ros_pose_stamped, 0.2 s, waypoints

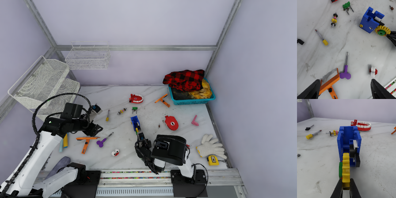R 229 -16 54, 90 35 -25, 36 -93 -1, 11. L 230 219 220, 43 -30 -85, -59 -81 -1, 78. Camera -105 -70 883, 62 -1 -79, -1 -100 1
right_pose: {position: {x: 0.2288, y: -0.0157, z: 0.0538}, orientation: {x: -0.780, y: -0.139, z: -0.599, w: 0.116}}
right_gripper: {position: 0.0107}
left_pose: {position: {x: 0.2295, y: 0.2190, z: 0.2203}, orientation: {x: 0.915, y: -0.299, z: 0.258, w: 0.078}}
left_gripper: {position: 0.0776}

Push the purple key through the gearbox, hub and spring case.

right_gripper: {position: 0.0000}
left_pose: {position: {x: 0.2258, y: 0.2317, z: 0.2213}, orientation: {x: 0.932, y: -0.256, z: 0.246, w: 0.067}}
left_gripper: {position: 0.0788}
